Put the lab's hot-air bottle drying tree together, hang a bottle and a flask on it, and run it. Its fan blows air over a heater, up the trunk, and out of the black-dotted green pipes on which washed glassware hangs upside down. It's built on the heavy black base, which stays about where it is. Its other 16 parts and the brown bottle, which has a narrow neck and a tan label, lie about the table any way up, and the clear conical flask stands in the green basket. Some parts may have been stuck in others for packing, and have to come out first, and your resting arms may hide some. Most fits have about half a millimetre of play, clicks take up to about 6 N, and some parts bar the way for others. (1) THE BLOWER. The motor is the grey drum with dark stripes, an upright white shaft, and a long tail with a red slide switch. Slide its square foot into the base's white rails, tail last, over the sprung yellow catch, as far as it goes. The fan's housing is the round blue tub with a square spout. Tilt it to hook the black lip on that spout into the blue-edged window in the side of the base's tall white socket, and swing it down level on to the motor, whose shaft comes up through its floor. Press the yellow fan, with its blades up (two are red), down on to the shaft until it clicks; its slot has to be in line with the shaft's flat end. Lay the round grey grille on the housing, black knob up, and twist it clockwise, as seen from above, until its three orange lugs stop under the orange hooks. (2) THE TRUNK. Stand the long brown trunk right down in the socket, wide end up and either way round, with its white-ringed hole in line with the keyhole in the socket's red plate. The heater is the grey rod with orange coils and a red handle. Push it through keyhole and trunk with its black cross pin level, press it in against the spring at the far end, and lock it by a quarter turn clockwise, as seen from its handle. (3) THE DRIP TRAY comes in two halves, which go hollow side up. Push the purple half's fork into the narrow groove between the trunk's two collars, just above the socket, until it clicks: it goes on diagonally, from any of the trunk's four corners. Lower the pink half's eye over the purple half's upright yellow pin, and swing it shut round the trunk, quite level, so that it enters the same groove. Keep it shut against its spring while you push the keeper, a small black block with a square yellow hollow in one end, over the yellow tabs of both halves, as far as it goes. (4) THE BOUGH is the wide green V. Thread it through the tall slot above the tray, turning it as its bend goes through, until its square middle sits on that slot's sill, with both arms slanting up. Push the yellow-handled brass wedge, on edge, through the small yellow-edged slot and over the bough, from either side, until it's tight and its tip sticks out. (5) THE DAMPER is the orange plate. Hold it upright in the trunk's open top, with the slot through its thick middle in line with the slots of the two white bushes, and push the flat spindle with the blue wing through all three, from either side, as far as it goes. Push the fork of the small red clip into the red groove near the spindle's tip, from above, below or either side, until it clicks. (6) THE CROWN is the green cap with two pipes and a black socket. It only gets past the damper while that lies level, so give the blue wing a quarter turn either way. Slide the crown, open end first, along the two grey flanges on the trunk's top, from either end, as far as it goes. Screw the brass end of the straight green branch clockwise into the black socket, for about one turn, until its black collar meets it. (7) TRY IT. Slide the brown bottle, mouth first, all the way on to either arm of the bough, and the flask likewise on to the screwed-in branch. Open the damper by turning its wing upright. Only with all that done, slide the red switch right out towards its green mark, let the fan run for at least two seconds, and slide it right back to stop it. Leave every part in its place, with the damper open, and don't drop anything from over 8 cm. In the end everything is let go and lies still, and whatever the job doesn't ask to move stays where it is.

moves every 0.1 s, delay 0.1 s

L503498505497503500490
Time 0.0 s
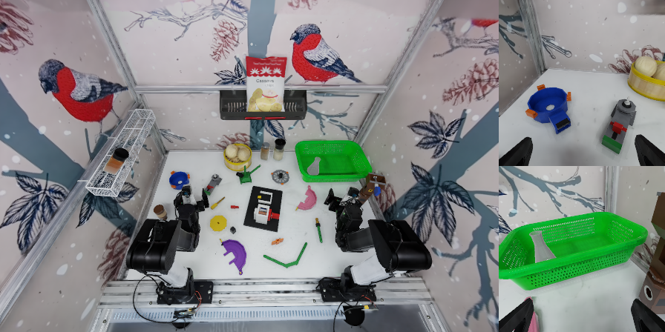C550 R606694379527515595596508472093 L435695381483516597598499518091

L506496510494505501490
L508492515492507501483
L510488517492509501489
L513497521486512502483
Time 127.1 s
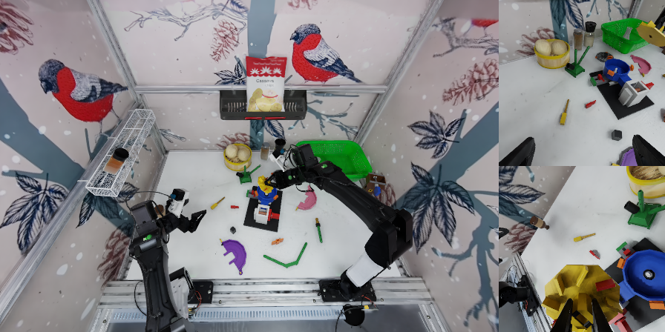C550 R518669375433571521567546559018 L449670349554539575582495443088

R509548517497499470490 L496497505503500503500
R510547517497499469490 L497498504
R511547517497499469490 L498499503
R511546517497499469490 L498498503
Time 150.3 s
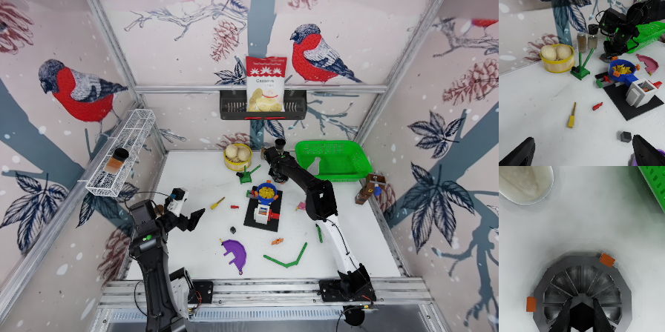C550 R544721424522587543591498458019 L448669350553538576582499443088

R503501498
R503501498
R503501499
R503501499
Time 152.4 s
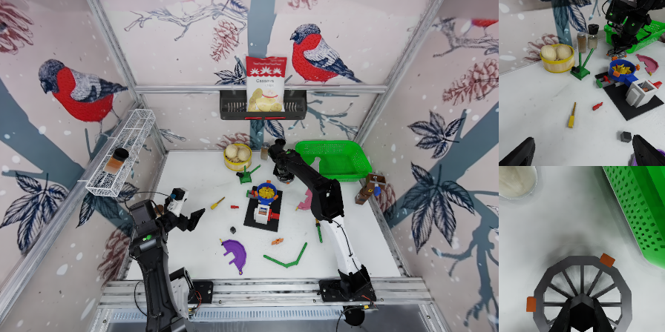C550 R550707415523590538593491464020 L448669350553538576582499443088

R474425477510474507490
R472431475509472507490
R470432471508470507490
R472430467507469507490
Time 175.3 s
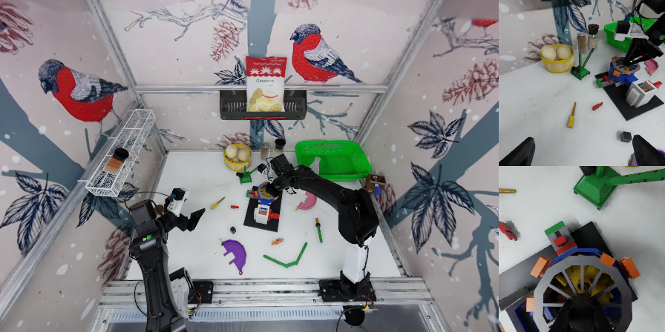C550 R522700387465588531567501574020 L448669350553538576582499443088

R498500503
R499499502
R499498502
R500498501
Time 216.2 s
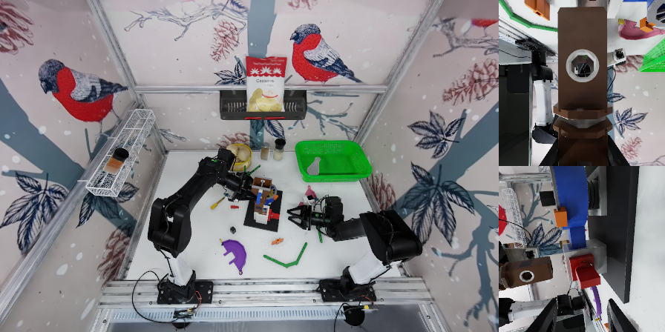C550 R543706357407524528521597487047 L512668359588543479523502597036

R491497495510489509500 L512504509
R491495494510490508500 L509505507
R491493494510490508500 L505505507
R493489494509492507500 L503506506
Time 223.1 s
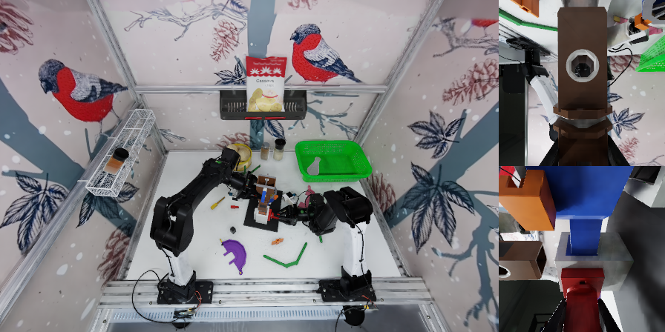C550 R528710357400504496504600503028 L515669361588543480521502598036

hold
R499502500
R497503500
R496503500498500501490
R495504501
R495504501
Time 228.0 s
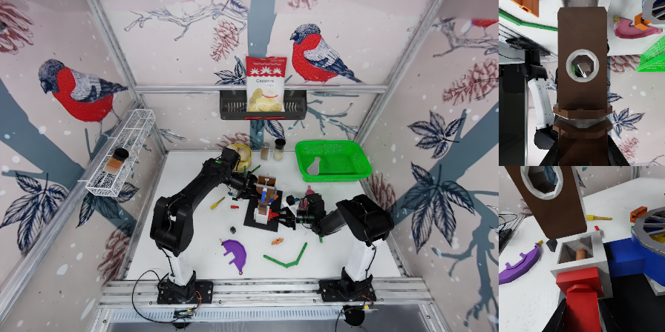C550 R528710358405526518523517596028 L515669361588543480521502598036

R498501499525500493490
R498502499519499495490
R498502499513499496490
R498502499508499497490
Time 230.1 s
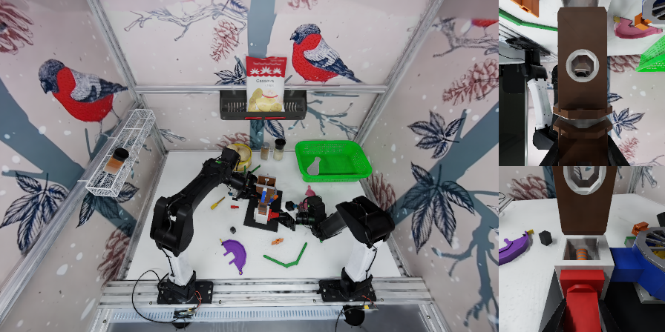C550 R528710358406527522523499597028 L515669361588543480521502598036

R508500495
R507500495
R507500496
R507500496
R506500496
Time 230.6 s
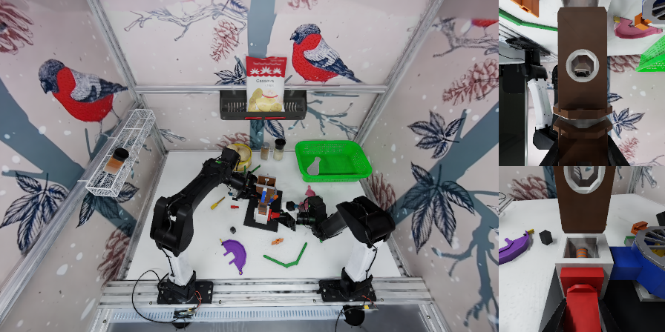C550 R529710358406526522523499597028 L515669361588543480521502598036

R505500496
R503500497
R501500498
R500500498
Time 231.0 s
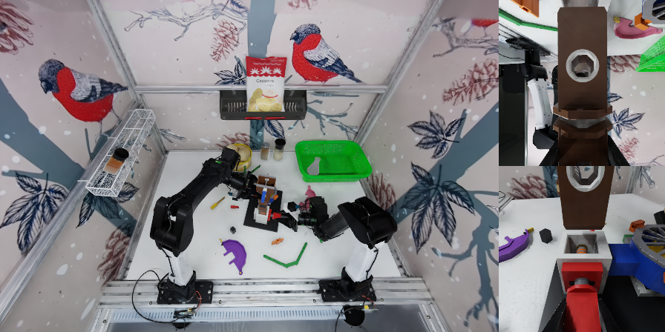C550 R530710357406527523523498597028 L515669361588543480521502598036

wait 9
R504500498
R508500497
R511500496
R511500496501500501490
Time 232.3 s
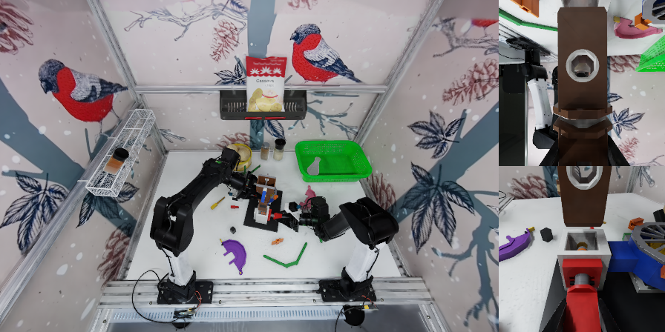C550 R532710357406527523524500597027 L515669361588543480521502598036

R510500497
R510500497
R510499498
R509499498
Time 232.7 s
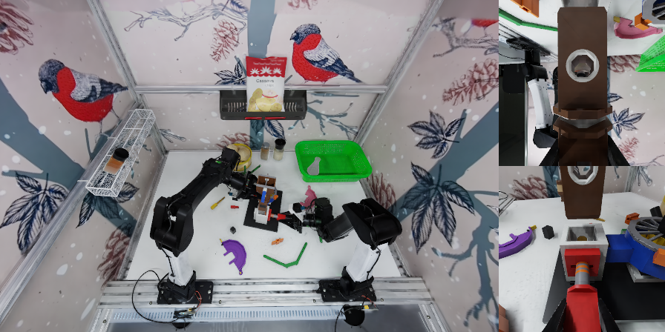C550 R536711356406526523524500597028 L515669361588543480521502598036

R507499498
R507499499
R507499499
R507499499
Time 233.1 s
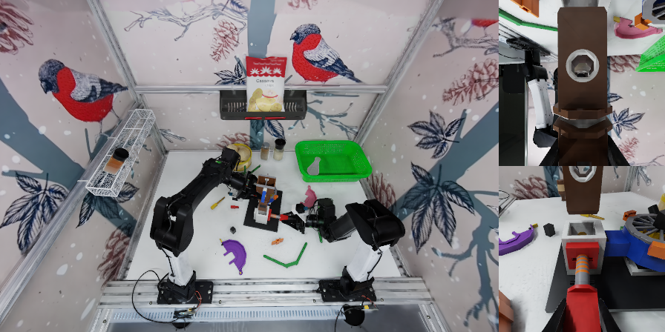C550 R539711355406526523524501597028 L515669361588543480521502598036

R504499499
hold
hold
R500499502
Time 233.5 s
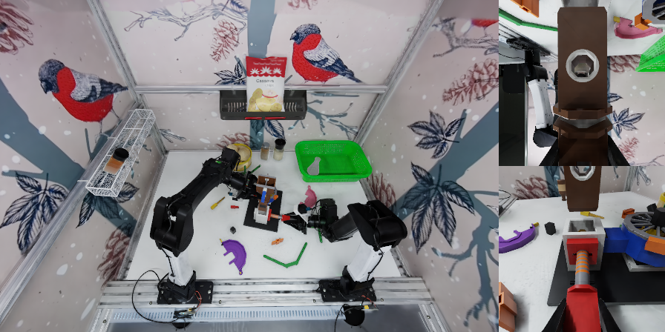C550 R540711355406526523524500597028 L515669361588543480521502598036

R500499502
R500499502
R500499502
R500499502
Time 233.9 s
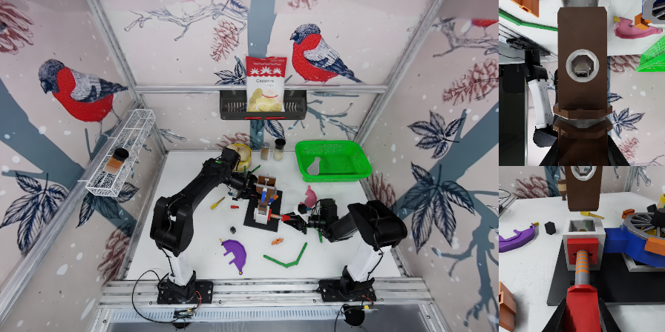C550 R540711355406526523523499597028 L515669361588543480521502598036

R500499502
R500499502
R500499502
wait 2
L500503499500501499490
L501506498500502498490
L501508498
L501510498
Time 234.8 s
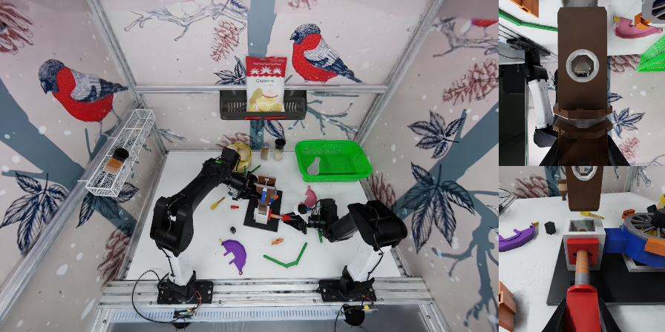C550 R540711355406526523523499597028 L515669361588543480521501598036

L501511498
L501511498
L501511498
L501511499
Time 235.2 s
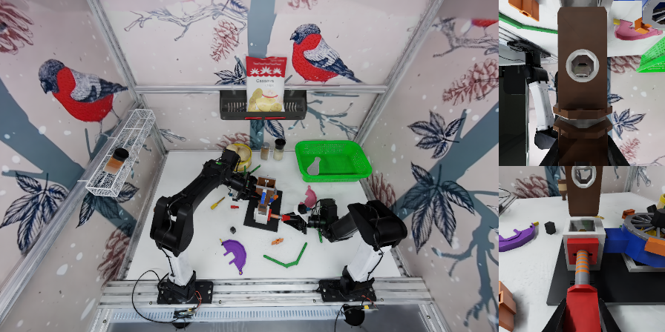C550 R540711355406526523523499597028 L515671361588543480522501598036

L501511499
L501511499
L501512499
L501513499
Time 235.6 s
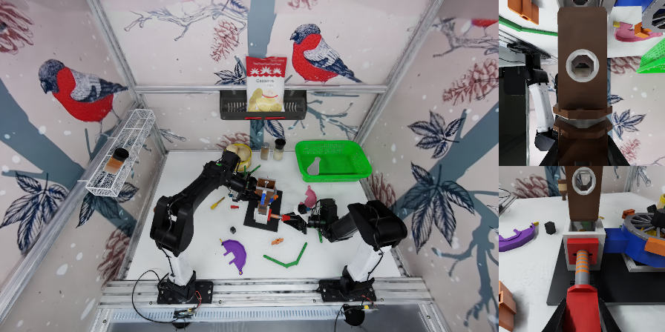C550 R540711355406526523523499597028 L515673361588543480522500598036

L501513499
L501513499
L501513499
L501513499
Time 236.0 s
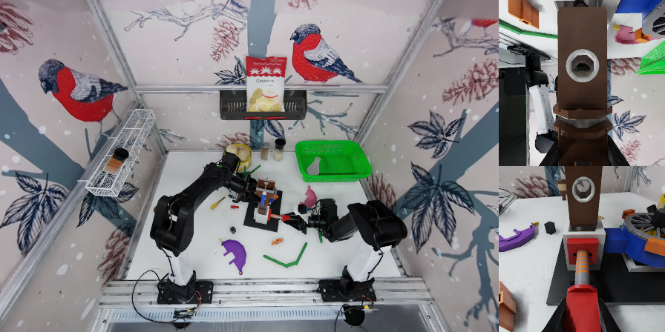C550 R540711355406526523523499597028 L515675361588543480522500598036

L501511499
L501509499
L501508499
L501508498
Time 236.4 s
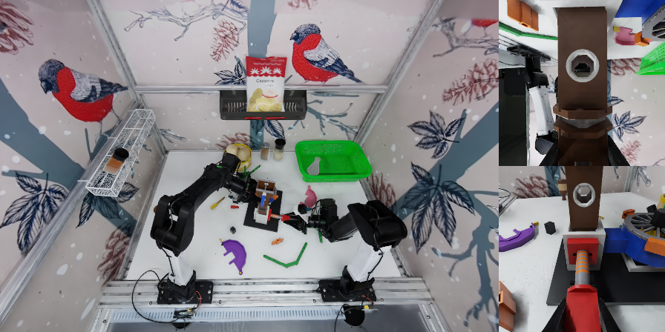C550 R540711355406526523523499597028 L515676361588542480522500598036

L501508498
L501508498
L501507499
L501504499
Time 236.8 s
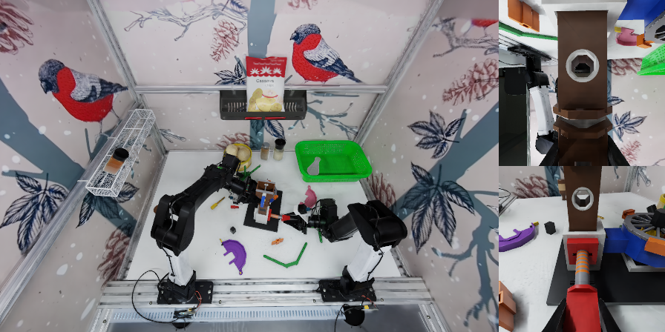C550 R540711355406526523523499597028 L515677360589542479522501597036

hold
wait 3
L500503499
L500507499
L500511500
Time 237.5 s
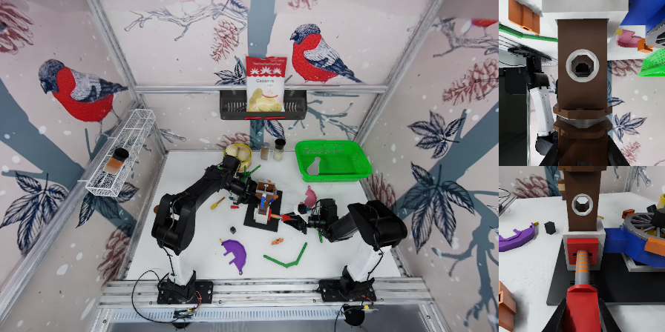C550 R540711355406526523523499597028 L515679360589541479522501597036

L501513500
L501514500
L501516500499499501490
L501518500
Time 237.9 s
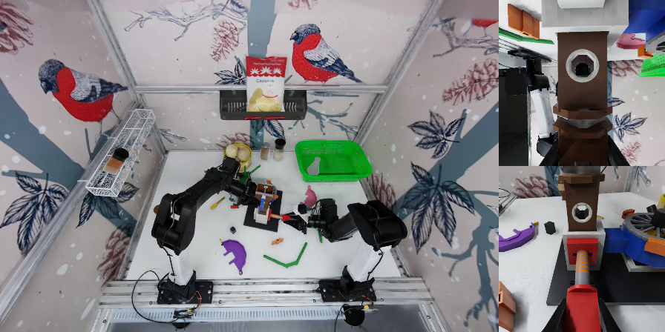C550 R540711355406526523523499597028 L515681360589540479522500597036

L501521500
L501522500
L501524501
L502522501499500503490
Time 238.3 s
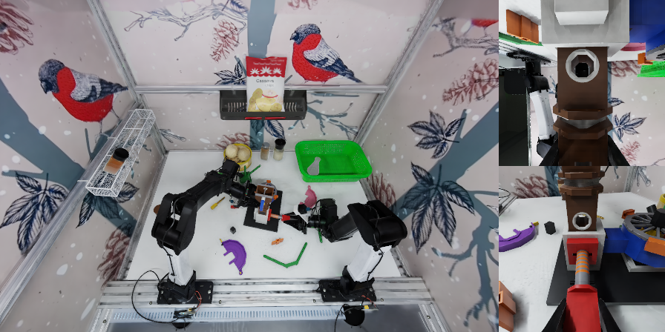C550 R540711355406526523523499597028 L515685360590539480522500598036

L502522500499500503490
L501520500500500503490
L501516500
L501513500
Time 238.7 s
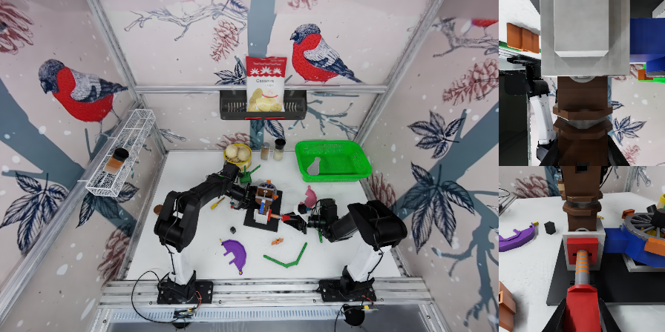C550 R540711355406526523523499597028 L515689360590539479522501597036

L501514500
L501516500
L501517500
L501516500
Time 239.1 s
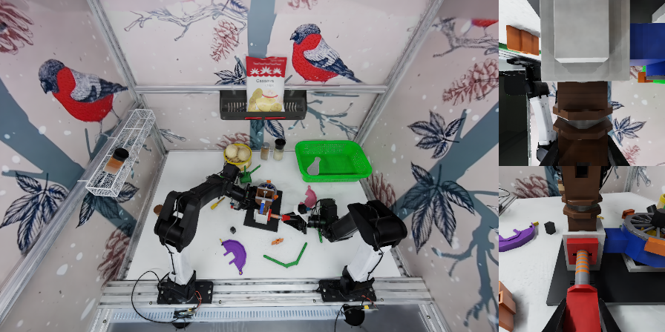C550 R540711355406526523523499597028 L515689360590539480522500598036

L501515500500500503490
L501513500500500503490
L501509500
L501506500
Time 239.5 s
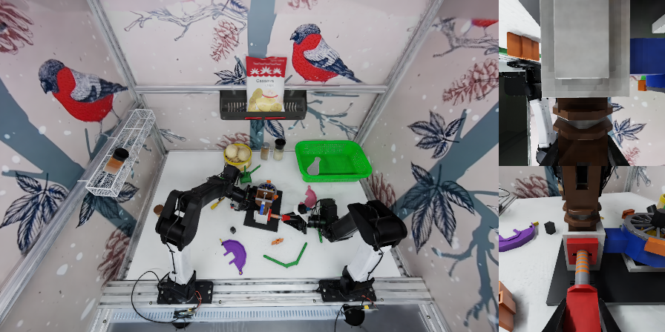C550 R540711355406526523523499597028 L515692360590539479522501598036

L500506500
L500506499
L500505500
L500505500
L500505500
L500505500
L500505500
L500505500
L500504500
L500504500
L500504500
L500504500
L500504500
L500504500
L500503500
L500503499
L500503499
L500503499
L500503499
L500503500
L500503499
L500503499
L500504500
L500505500
L500506500499499500490
L500507500
L500507500
L500506500
L500505500
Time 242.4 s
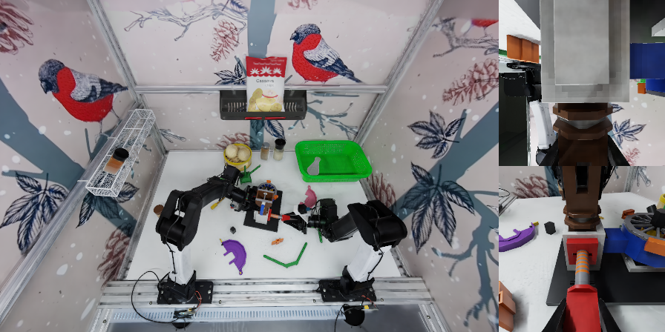C550 R540711355406526523523499597028 L515693360589540480522501598036

L500504500
L500504500
L500504500
L500504500
L500503500
L500504500
L500504500
L500504500
L500504500
L500504500
R498499500 L500504500
R496499501 L500504500
R494498501 L500504500
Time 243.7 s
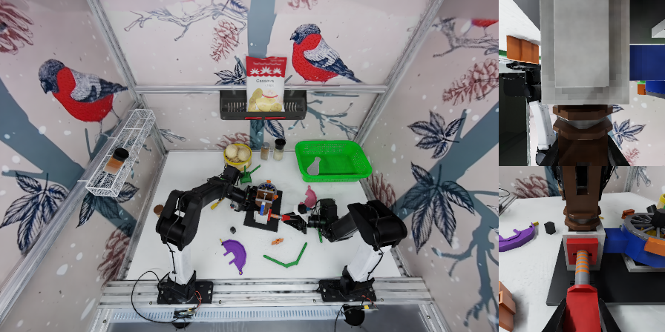C550 R539711355406526523523498597028 L515693360589540480522501598036

R493498501 L500503500
R493499502 L500504500
R493498502 L500504500
R493498502 L500504500
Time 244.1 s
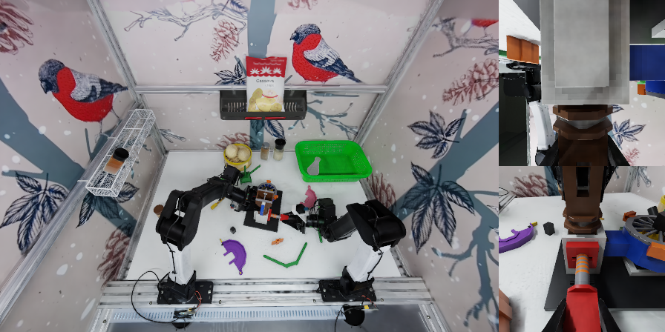C550 R537711356406527523523498597028 L515693360589540480522501598036

R493498502 L500504500
R495498501 L500503500
R497498501 L500503500
R498498501 L500504500
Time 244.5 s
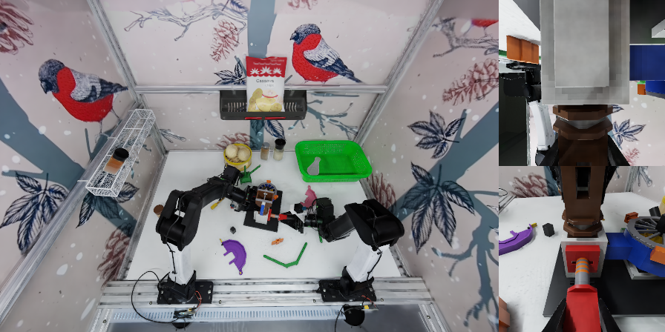C550 R536711356406527523523498597028 L515693360589540480522501598036

R499498501 L500504500
R499498501 L500504500
R498498501 L500504500
R499498501 L500504500
R499498501 L500504500
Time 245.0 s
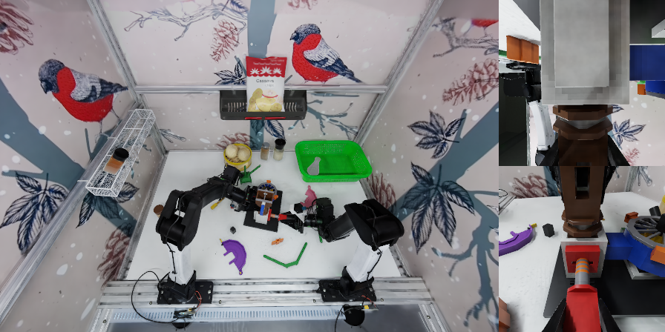C550 R536711356406527523524499597028 L515693360589540480522501598036

R499498501 L500503500
R499498501 L500504500
R499498501 L500504500
R499498501 L500504500
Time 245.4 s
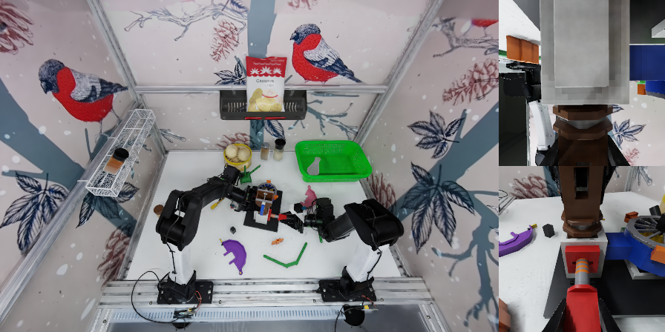C550 R536711356406527523524500597028 L515693360589540480522501598036

R499498501 L500504500
R496498502 L500504500
R493498502 L500504500
R490498503 L500504500
R488497503 L500504500
R486497503 L500503500
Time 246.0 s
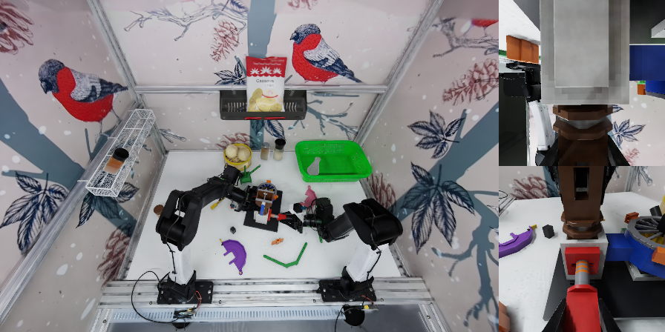C550 R535711356406526523524500597028 L515693360589540480522501598036

R483497504 L500504500
R484497504 L500504500
R486497504 L500504499
R489498503 L500504499
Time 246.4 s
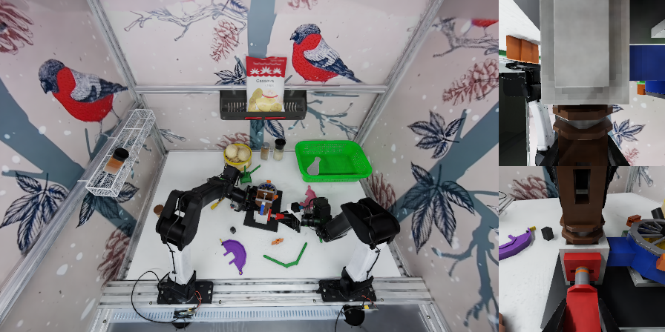C550 R532710357406526523524500597027 L515693360589540480521501598036

R489498502 L500504499
R490498502 L500504499
R490498502 L500503499
R489498503 L500504499
